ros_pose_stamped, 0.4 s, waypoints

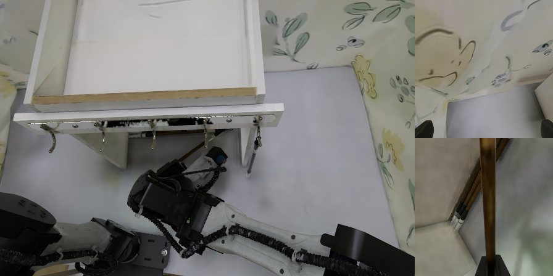R 188 141 77, 62 35 -70, -44 -58 -68, 7. L 269 508 315, 84 2 -55, 1 -100 -3, 94. Camera 53 -1 721, 31 11 -94, 15 -99 -7
right_pose: {position: {x: 0.1885, y: 0.1410, z: 0.0773}, orientation: {x: -0.856, y: 0.341, z: -0.242, w: 0.303}}
right_gripper: {position: 0.0070}
left_pose: {position: {x: 0.2692, y: 0.5083, z: 0.3150}, orientation: {x: -0.880, y: 0.002, z: -0.475, w: 0.015}}
left_gripper: {position: 0.0940}

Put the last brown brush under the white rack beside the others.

right_pose: {position: {x: 0.2063, y: 0.1560, z: 0.0361}, orientation: {x: -0.769, y: 0.428, z: -0.227, w: 0.418}}
right_gripper: {position: 0.0018}
left_pose: {position: {x: 0.2692, y: 0.5082, z: 0.3152}, orientation: {x: -0.880, y: 0.003, z: -0.476, w: 0.015}}
